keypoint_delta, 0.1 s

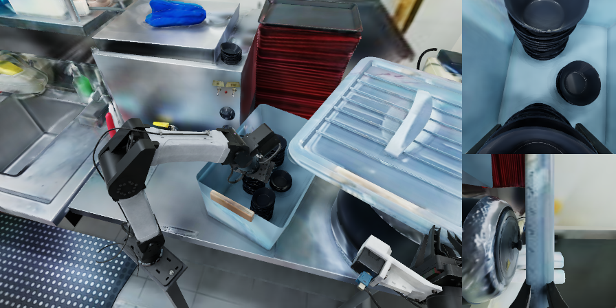R 297 359 173, 29 1 96, 0 -100 1, 15. L 79 665 531, 26 85 47, 89 -3 -45, 74. Camera 784, 0 74 67, 100 0 0

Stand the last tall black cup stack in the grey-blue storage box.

R500500500500485500500516500 L501513499458499527532493489
